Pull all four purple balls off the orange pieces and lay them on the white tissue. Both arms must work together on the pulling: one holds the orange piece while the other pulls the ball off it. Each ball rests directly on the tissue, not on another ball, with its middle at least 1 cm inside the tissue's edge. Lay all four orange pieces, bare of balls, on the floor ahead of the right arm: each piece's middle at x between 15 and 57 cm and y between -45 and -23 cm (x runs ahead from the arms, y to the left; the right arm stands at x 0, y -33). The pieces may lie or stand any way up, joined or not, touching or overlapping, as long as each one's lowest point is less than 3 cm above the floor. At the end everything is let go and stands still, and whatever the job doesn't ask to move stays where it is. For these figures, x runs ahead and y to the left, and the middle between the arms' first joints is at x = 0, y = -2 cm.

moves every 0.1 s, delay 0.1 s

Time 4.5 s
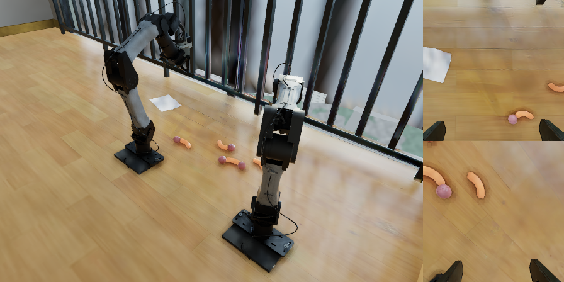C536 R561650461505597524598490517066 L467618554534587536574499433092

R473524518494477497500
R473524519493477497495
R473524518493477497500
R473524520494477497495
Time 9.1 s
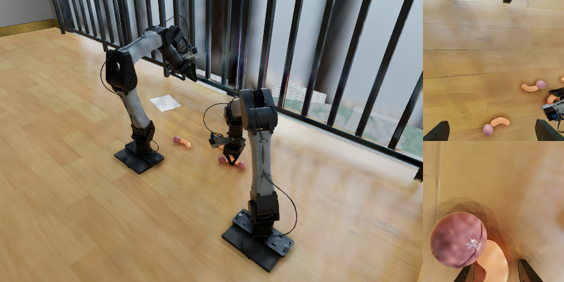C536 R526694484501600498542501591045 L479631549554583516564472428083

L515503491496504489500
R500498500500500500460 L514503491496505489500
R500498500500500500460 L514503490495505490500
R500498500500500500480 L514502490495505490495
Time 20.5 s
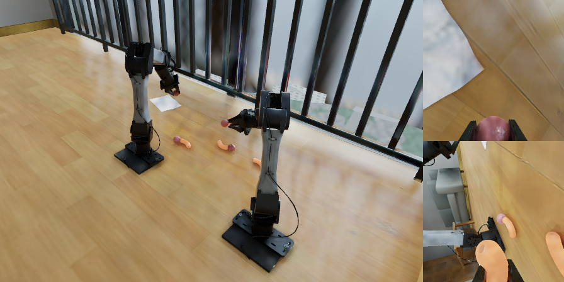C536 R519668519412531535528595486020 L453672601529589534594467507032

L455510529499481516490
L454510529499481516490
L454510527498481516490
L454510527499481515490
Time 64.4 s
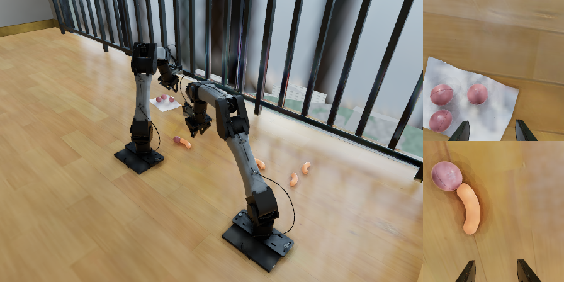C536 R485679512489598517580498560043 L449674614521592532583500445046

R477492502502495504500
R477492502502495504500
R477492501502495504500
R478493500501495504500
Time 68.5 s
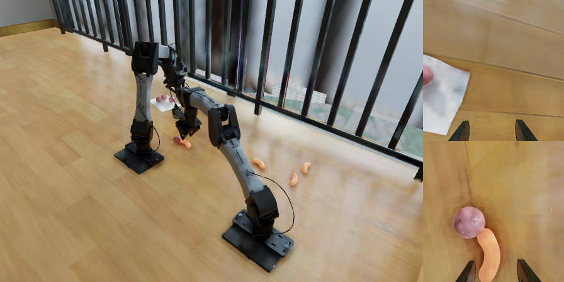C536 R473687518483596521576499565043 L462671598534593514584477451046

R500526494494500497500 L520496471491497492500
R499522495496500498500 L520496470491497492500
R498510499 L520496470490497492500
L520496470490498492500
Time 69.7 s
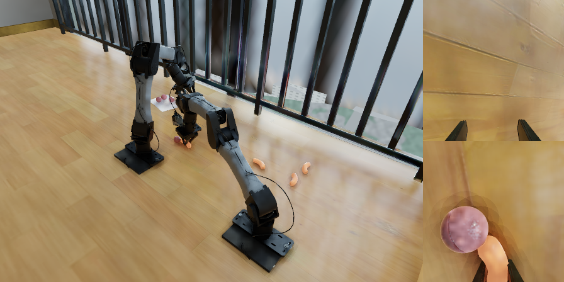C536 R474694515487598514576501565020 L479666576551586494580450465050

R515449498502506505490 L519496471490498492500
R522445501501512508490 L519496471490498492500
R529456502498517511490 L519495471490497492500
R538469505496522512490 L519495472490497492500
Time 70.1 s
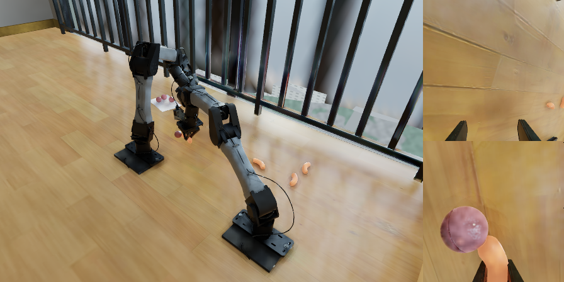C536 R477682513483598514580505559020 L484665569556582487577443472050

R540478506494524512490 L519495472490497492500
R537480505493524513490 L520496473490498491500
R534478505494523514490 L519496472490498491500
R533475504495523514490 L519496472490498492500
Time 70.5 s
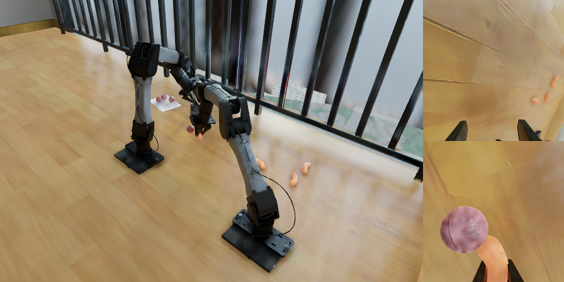C536 R490681515477597511591518537020 L490664562562576482573436478050

R533473504496523514490 L518495471489497492500
R532473505496524514490 L518495471489497492500
R532474504495524514490 L518495471489497492500
R533476504495523514490 L518495471489498493500
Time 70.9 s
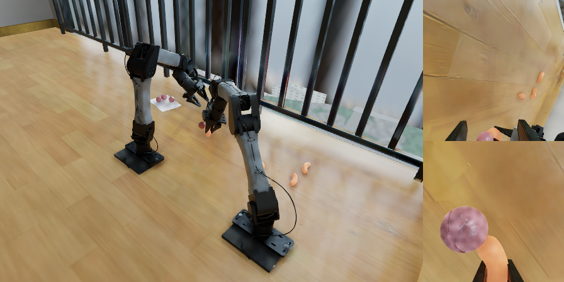C536 R501677516469594511595530512020 L495662555568570478569429485050

R534477504495523513490 L517495471488498493505
R534476504495523513490 L516496471488497493505
R533475503495523513490 L516497471488497493500
R531475502495522513490 L515497471487498493500
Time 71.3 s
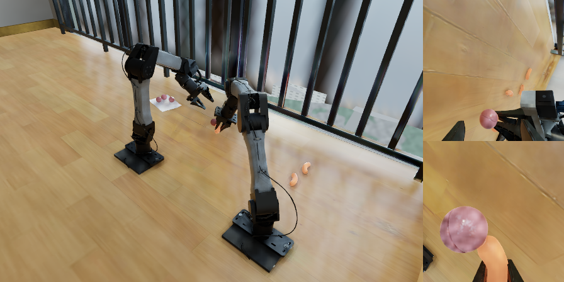C536 R512675518461591512591540487020 L501661548573564475564424491055

R522478500497517510490 L510498477489498495500
R516480499498513508490 L509498478489498496500
R512481498499510507490 L509498479491499496500
R512481499500508506490 L508498478491499496500
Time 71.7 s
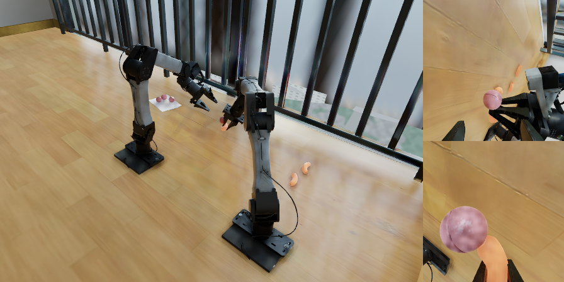C536 R517673519456589514584546470020 L505660543576558472560420498055

R511482499501506505490 L504500483492499497500
R509483499502504503490 L503501485493499498500
R505483498502502502490 L504501486494500498500
R505484498502501502490 L504501484494500498500
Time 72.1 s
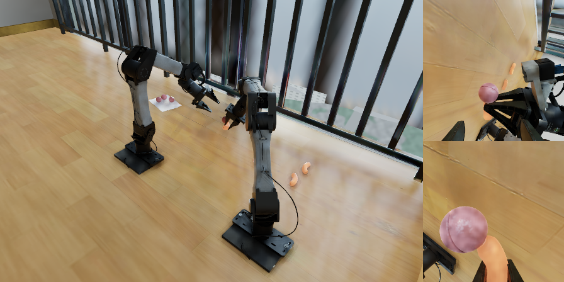C536 R519673519455588514581547466020 L507659540578555470558419503055

R505483498503501502490 L504501484494500497500
R505483500504501502490 L503501484494500497500
R505485500503501501490 L503501485494500498500
R503491501 L501502488495501499500
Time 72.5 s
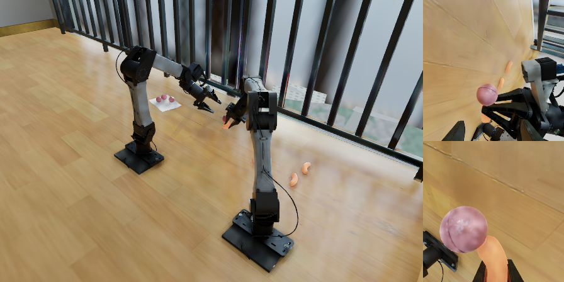C536 R520669518454587516580549466020 L509658538580552469556417505055

L499502490496501499500
L498503492497501499500
L498503492
L498503492
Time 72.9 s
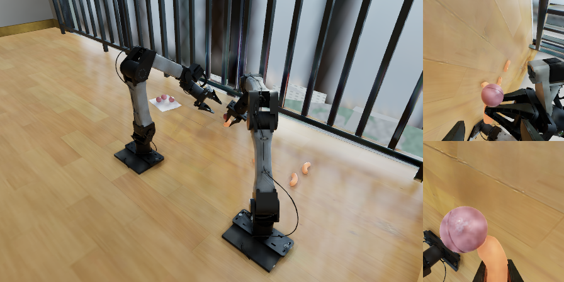C536 R520668518454587517580549466020 L510658537580552469556418507055

L498503493
L499502494
L500500496
L500500498
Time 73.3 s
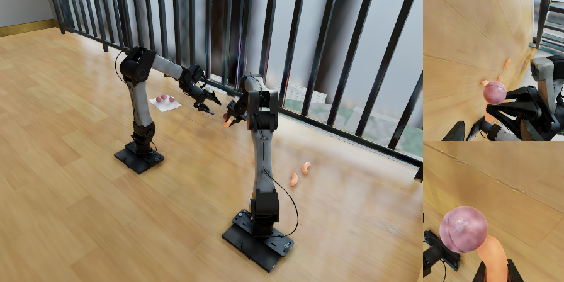C536 R520668518454587517580549466020 L509659535580551467556417508055

hold
hold
hold
L513507496
L525514491
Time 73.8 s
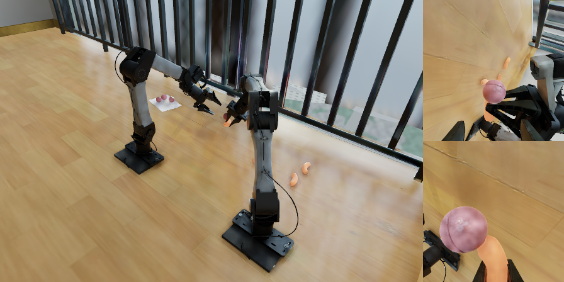C536 R520668518454587517580549466020 L511658535581549468554416506055

L525518489498499504500
L522527491495497507500
L523531494496496507500
L515526497496496507500
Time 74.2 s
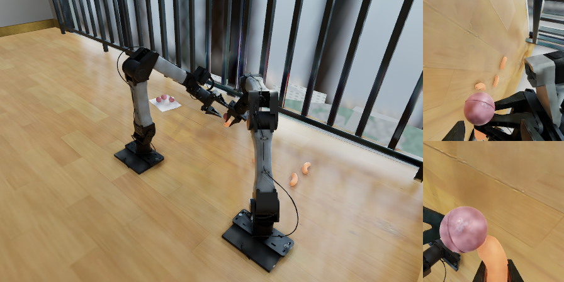C536 R521669518454587517580548465020 L520661531582547466551414503055

R497500501 L507520499496496507500
R496501500 L501514504497496506500
R497501500 L500512505499497505500
R499502500 L500512504499498504500
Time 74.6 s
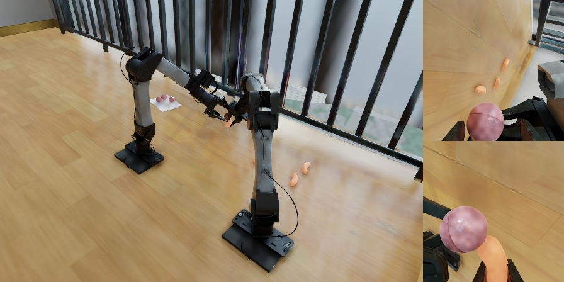C536 R521668518454587517580549465020 L522663529581549466553416506055

L500512504499498504500
L500509503499498503500
L500505503
R500502499 L500502502500500501460
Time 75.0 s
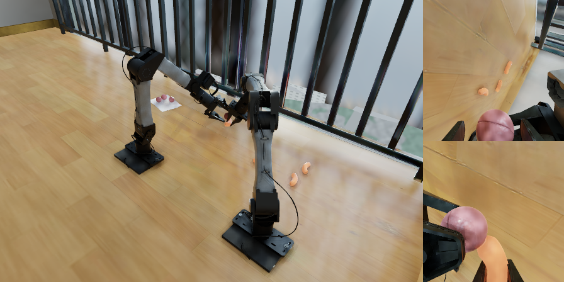C536 R521668519454587517580549466020 L522666530580551467556417507045

R500502499 L500501501500500501460
L500501501500500500467
L500501501500500501469
L500501501500500501469
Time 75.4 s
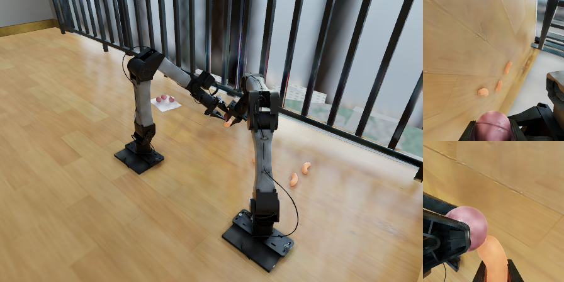C536 R521668519454587517580549466020 L522666530580551467556417507032

L500501501500500501469
L497498510
L494495519
L486488526
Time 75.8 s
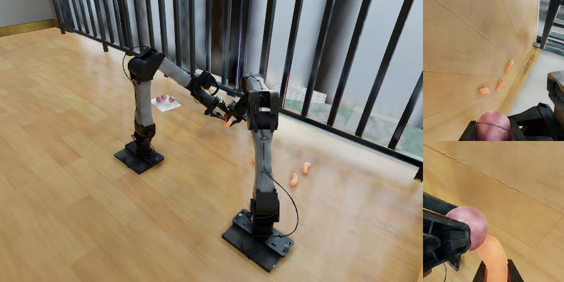C536 R521668519453586517579550466020 L521666530578552464557418507032

R502501499 L478482534502498498490
R503503497 L479482534504497497490
R510504494499502496490 L477483535509499497490
R510503490499501497490 L475483528511503498490
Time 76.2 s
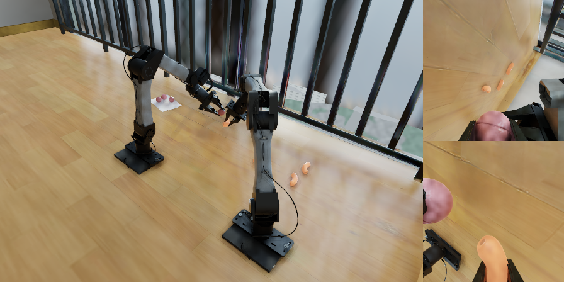C536 R520670518454587516581549467020 L513664538576555465562422513032

R511498489 L474483530513504497490
R516488483505501496490 L474488533517506498490
R520484475506501494490 L474494535520507500490
R523485468505501493490 L474498536521507501490
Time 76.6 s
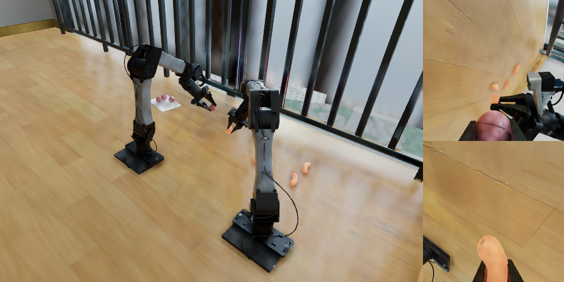C536 R524674511458590513582544464020 L503662546572561467566425507032

R525489468505501493490 L473500537522507503490
R526494467504501492490 L471501537521507504490
R525496467504501492490 L471501537521507505490
R525496467504501492490 L470502538521506505490
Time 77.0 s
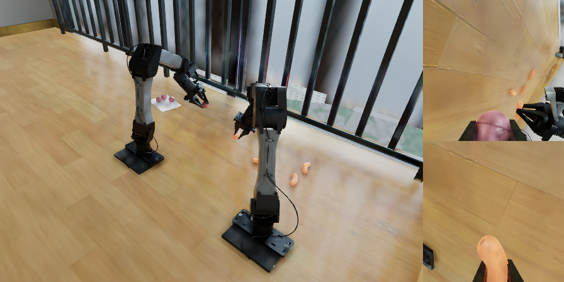C536 R531674499465593515585538464020 L493665556566570474571430493032

R525495467504501492490 L469502538520506506490
R525496468504501492490 L468502537519506506490
R525497468504500491490 L468503537519506507490
R526498467504500491490 L467503536519506508490
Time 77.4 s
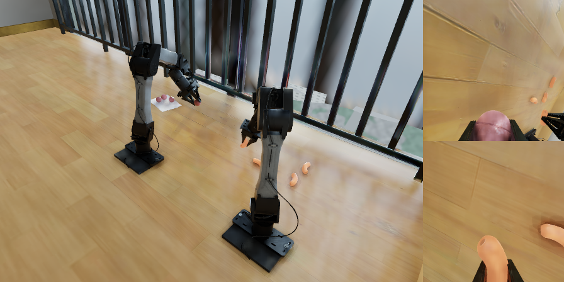C536 R539675486473595516588531464020 L483668567559579483576439479032

R526498468504500491490 L467503535518506508490
R526499468503501491490 L466503536517505508490
R525499467503500491490 L466503536517505508490
R525500467503500491490 L466502535517505509490
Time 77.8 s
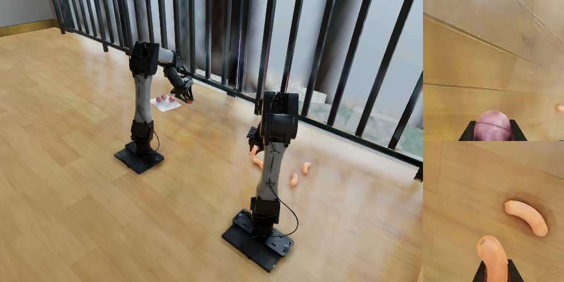C536 R547677474481597517590524463020 L473671577550586493581450468032

R525500467503500491490 L466502536517505509490
R526501468503500491490 L466501539518505509490
R525502468503500491490 L466502540518505509490
R525502467503500491490 L466501539518505509490
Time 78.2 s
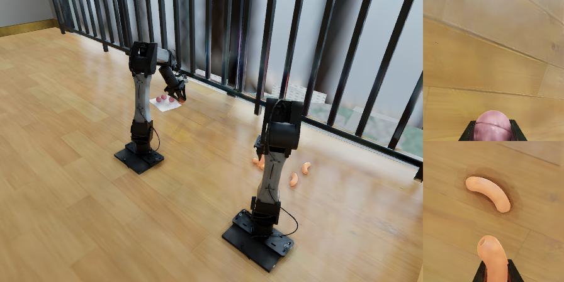C536 R554678461490598518591516463020 L462674586541591503584463459032

R525502467503500491490 L466501539517505509490
R525502468503499491490 L465500538517505509490
R524504468502499491490 L465501538517505509490
R524506467502499491490 L465502537517505509490
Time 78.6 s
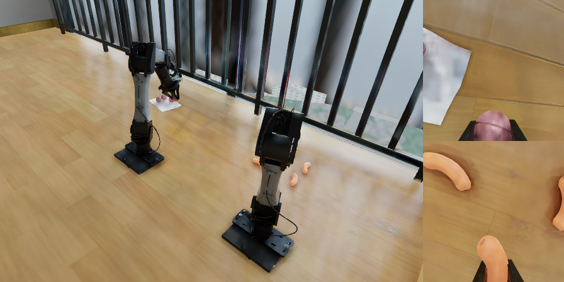C536 R562680449498598519592509461020 L452677596533593514585477452032

R524507467502499491490 L466502537516505509490
R519518474502498493490 L469507533515504509490
R515528481501497494490 L471512531514504508490
R509531484499497496490 L475514525511504507490
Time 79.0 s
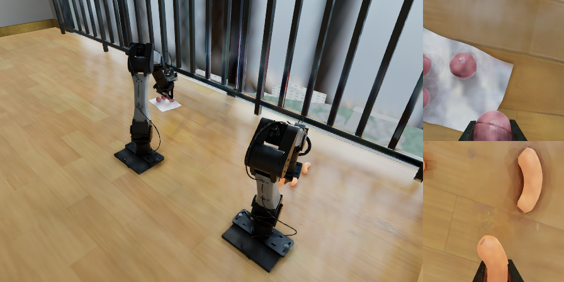C536 R569686440507597522592503461020 L443680607526592528584493447032

R504528489499498498490 L482525511505503505490
R502525495 L489532503502502503490
R500517497 L494530499
R499509497 L496524498
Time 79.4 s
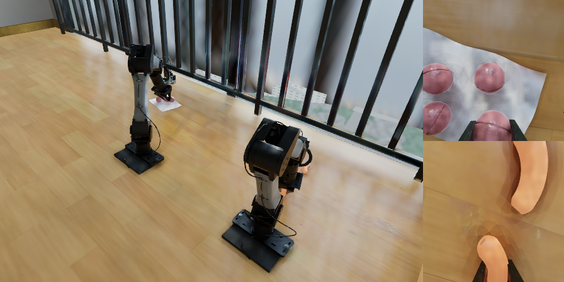C536 R570694437508597521593500463020 L440689610522592531583499445032

R500502499 L496512500
R499502499 L496504501
R499502499500501501519 L496501501
R499502499500501501519 L496501501
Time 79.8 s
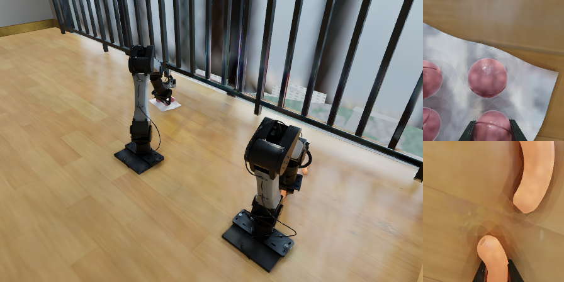C536 R570694438509597522593500463023 L440692610522593531583499444032

R499502499500501501515 L497501501
R498501500 L497501500
R498501500 L497501500
R498501499 L497500500
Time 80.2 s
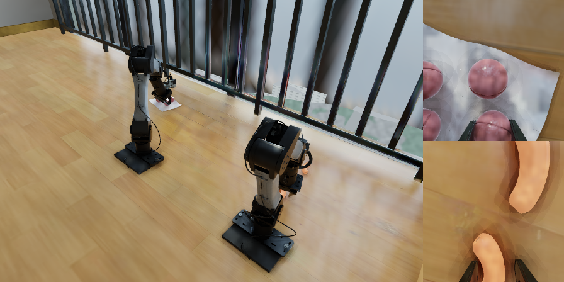C536 R571694437509597521593500462038 L440692610523592532583499444032

R498501499 L497500500
R498501500 L497500500
R498486500 L497500500
R497471501499499501500 L497500500
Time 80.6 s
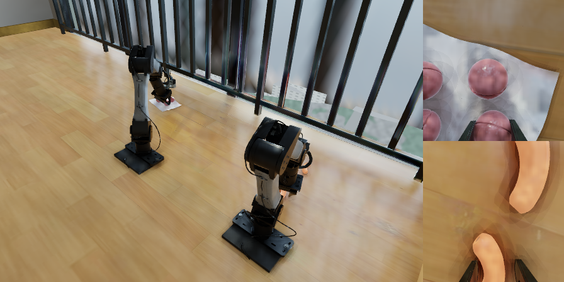C536 R571694437508598520593500462038 L440692610523592532583498444032

R500459506 L497500500
R505454526505493496500 L497500500500499501515
R502456536505487495500 L498500500500499501515
R496468541502481496500 L498500500500499501513
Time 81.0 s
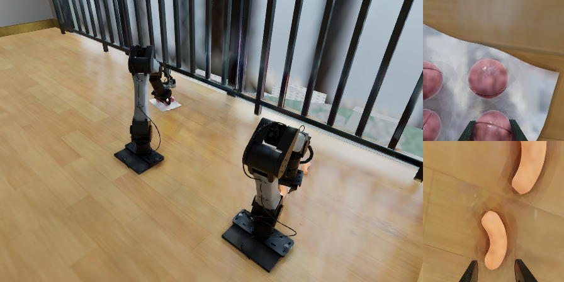C536 R568685437505599516594501466038 L439693610522592532583499445045

R493479542500477496500 L501498501
R491485541498476496500 L503484501
R490486541498475496500 L503470501
R491485542498475496500 L503456502502501499506
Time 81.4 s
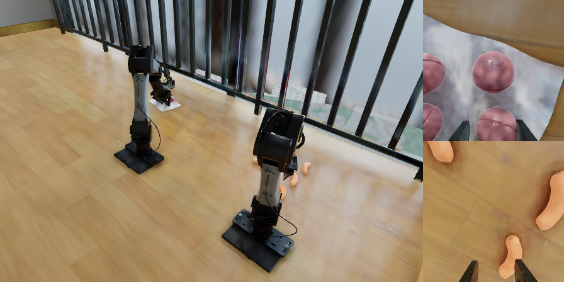C536 R564682449500599512599501489038 L438693607521594527583497445046

R491486542498474496500 L502440511506501499506
R491486543499474496500 L501432512509500499516
R490486543499473497500 L500431511509500499514
R490486543499473497505 L499434507508500499520
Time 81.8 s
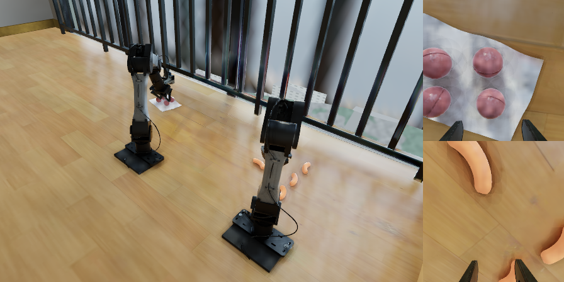C536 R560681460498600505599501515038 L438681607521594527583497445064

R491487541499474497505 L499440506507501499514
R493488531500480497500 L500451506507501499507
R494488527501483497500 L501455505507501499515
R495488525501485497500 L502458503506501499514
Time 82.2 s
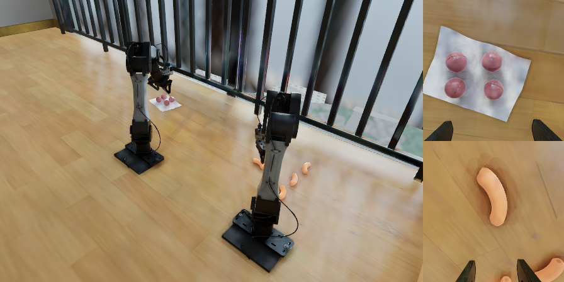C536 R558681469497600501594502534043 L437671607521594527584497445086

R495488526502485497500 L502458503506501499507
R495489523502487498500 L501458504507501499500
R496489520502489498500 L501461504507501498500
R497490516502491498500 L501467503507501498500
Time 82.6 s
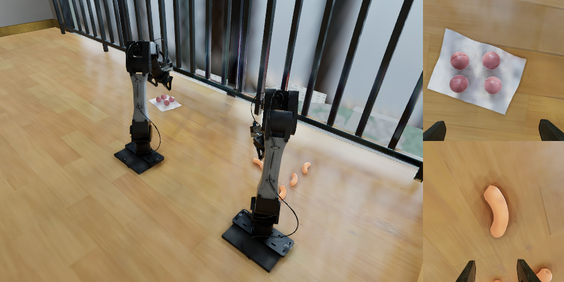C536 R556680474498600499590503544043 L437665607521594527584497445092

R497490515502492498500 L503471503506501498500
R496490516502492498500 L504474502506501498500
R496489518502491498500 L504474503506501498500
R495490518502491498500 L504475503506501498500
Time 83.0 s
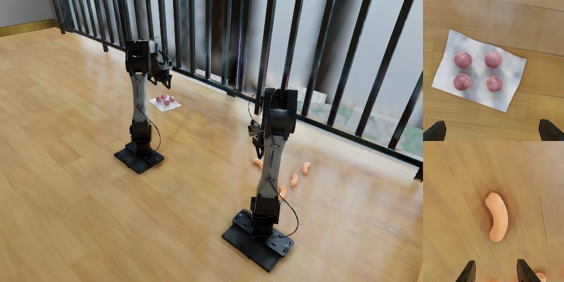C536 R556680476498600497587504549043 L436664607521594528584498445092

R496490516502492498500 L504475503506501498500
R497490512503494498500 L504478502505501498500
R499490510503496498500 L503486501503501499500
R499490510503497498500 L502496500
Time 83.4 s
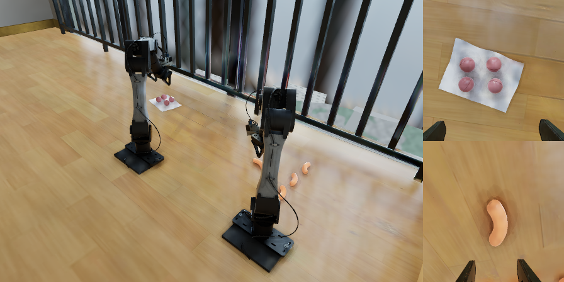C536 R555680477498600496585504553043 L437658608522592533583500445092

R499490510503497498500 L502502500
R499490510503497498500 L501503499
R499493507503497498500 L501503500
R499496504 L501503500
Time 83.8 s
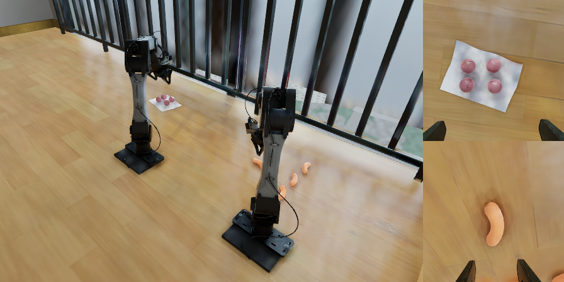C536 R555678479499600498584502554043 L437657608523592533583499445092

R500497502 L501503500
R500497501 L501503500
R500498501 L501503500
L500503500
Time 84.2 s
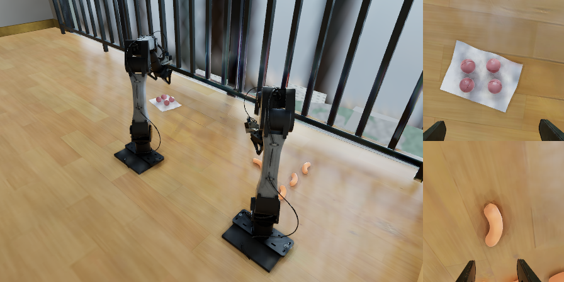C536 R555678480500600499583501555043 L437658608523592533583499445092

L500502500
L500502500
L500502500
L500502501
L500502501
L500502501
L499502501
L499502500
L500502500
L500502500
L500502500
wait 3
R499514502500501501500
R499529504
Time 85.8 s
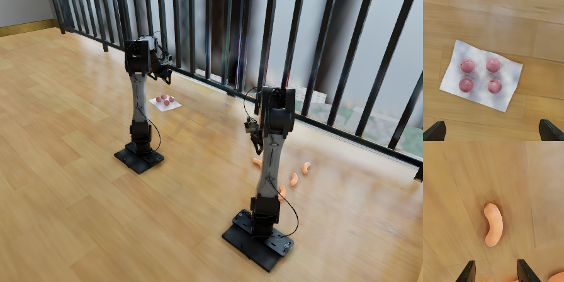C536 R555678480500600500583500555043 L437658608523592532583499445092

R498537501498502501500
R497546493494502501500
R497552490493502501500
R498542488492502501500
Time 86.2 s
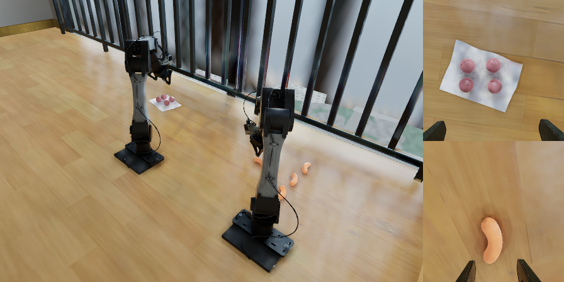C536 R555686484501600505583497555043 L437658608523592532583499445092

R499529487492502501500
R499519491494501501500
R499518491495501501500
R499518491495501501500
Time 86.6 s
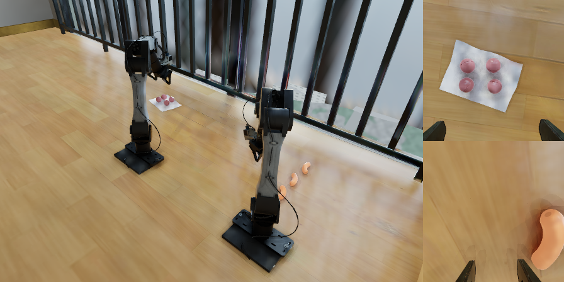C536 R555690483500600502583498555043 L437658608523592532583499445092

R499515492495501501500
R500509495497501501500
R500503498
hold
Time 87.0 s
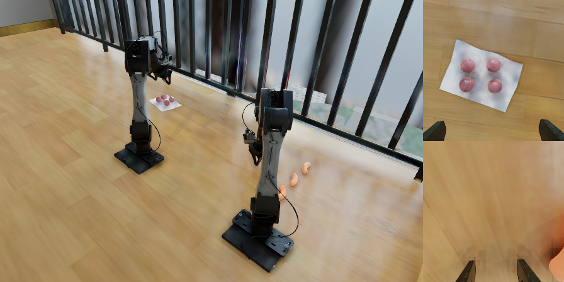C536 R554693481500600498584501555043 L437658608522592532583499445092

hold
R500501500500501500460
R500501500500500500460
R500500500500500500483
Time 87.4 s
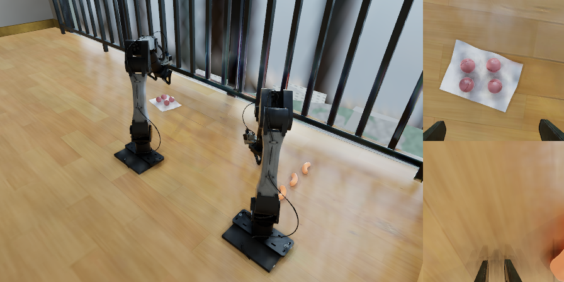C536 R554694481500600498584501554000 L437658608522592532583499445092

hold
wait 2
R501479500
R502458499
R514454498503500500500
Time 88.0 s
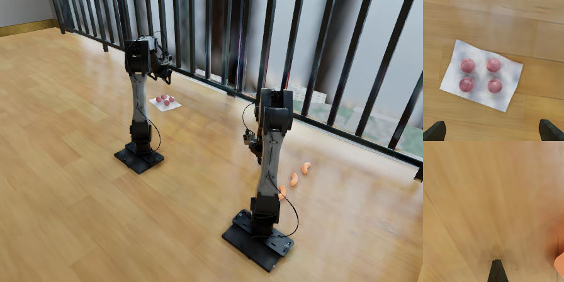C536 R554692477499600491584506554000 L437658608522592532583499445092

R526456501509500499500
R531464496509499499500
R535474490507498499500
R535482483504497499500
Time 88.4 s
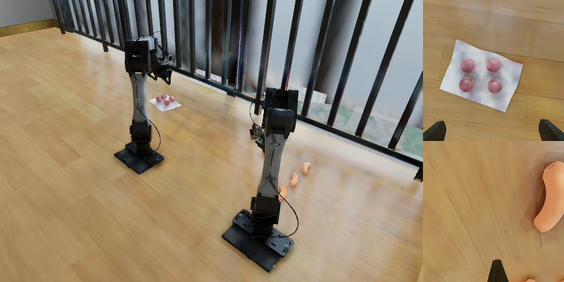C536 R562683476499600496585502552000 L437658608522592532583499445092

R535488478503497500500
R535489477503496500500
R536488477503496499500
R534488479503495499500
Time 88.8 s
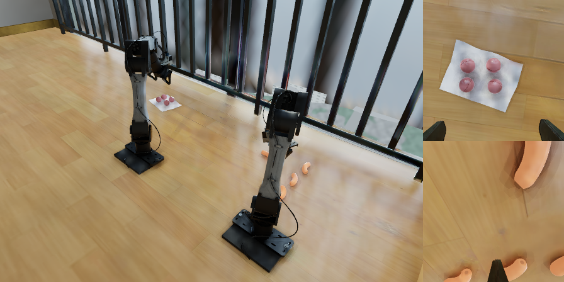C536 R574683467498600495586504551000 L437658608522592532583499445092

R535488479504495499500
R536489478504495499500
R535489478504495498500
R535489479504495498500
